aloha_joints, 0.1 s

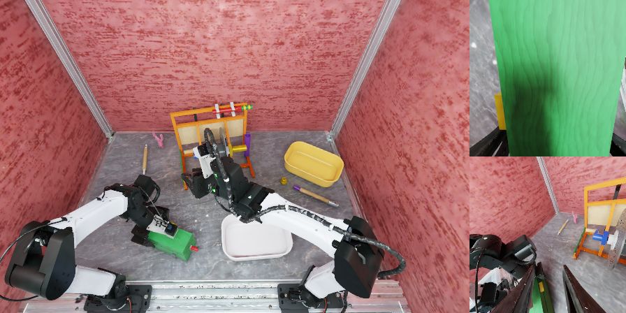R joints 51 84 64 2 -4 23, 287 72 286, 55 78 -31, 68 -63 -38, 40. L joints -16 81 47 -56 16 96, 193 203 58, -9 -26 -96, -93 37 -1, 92. Camera -131 -60 883, 63 -1 -77, -1 -100 0
[-0.277, 1.418, 0.820, -0.984, 0.282, 1.684, 1.00, 0.891, 1.458, 1.126, 0.026, -0.063, 0.398, 0.43]

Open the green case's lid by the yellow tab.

[-0.267, 1.389, 0.873, -1.084, 0.263, 1.695, 1.00, 1.123, 1.367, 0.943, 0.152, 0.272, 0.214, 0.43]
